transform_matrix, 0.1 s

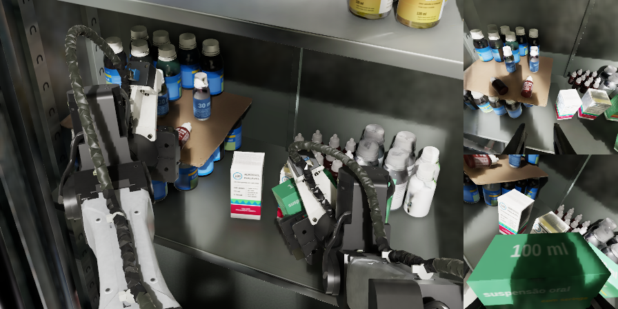R 336 43 131, 75 51 -42, 65 -69 32, 79. L 281 255 234, 93 14 -35, 17 -98 6, 30. Camera -271 -94 709, 72 32 -62, 40 -92 0
right matrix: 0.129 0.653 0.746 0.336 0.513 -0.688 0.513 0.043 0.849 0.317 -0.424 0.131; gripper: 0.079
left matrix: 0.332 0.169 0.928 0.281 0.114 -0.984 0.138 0.255 0.936 0.060 -0.346 0.234; gripper: 0.030

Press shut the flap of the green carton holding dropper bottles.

right matrix: 0.176 0.324 0.930 0.357 0.313 -0.914 0.259 -0.010 0.933 0.245 -0.262 0.140; gripper: 0.071
left matrix: 0.358 0.218 0.908 0.282 0.082 -0.976 0.202 0.268 0.930 0.003 -0.367 0.236
